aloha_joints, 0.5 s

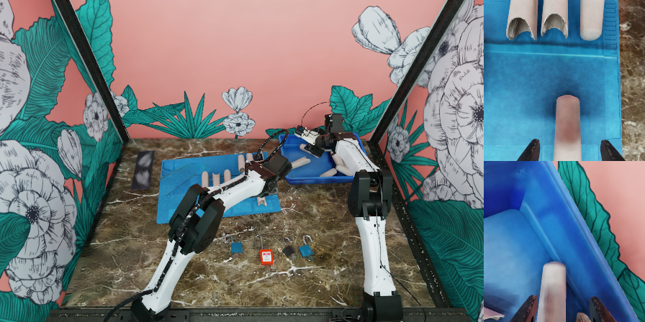R joints 2 153 137 -33 -14 -58, 661 -236 61, 62 27 -73, 74 -49 45, 43. L joints -43 133 108 -43 -20 -47, 432 -17 62, 50 1 -87, 12 -99 6, 51. Camera -119 64 891, 64 -1 -77, -1 -100 1
[-0.754, 2.317, 1.885, -0.747, -0.351, -0.817, 0.53, 0.039, 2.668, 2.396, -0.579, -0.245, -1.004, 0.45]

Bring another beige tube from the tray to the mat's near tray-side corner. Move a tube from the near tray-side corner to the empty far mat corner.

[-0.770, 2.395, 1.890, -0.761, -0.351, -0.818, 0.52, 0.009, 2.724, 2.389, -0.590, -0.249, -0.999, 0.45]
